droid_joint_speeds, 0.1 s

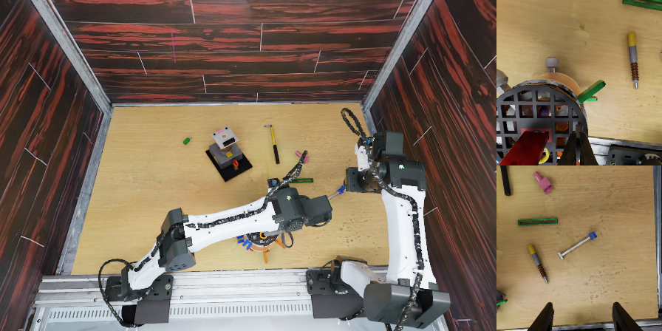R joints -10 66 72 -74 -3 -6, 237 -338 230, 38 -2 -93, -6 -100 0, 51. L joints -77 128 129 -87 -17 -85, 149 -111 164, 29 1 -96, 14 -99 3, 6. Camera -108 -8 936, 50 -3 -86, -3 -100 1

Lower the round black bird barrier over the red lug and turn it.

[0.00, 0.00, 0.00, 0.00, 0.00, 0.00, 0.45, 0.02, 0.12, 0.22, -0.17, 0.01, -0.25, 1.00]
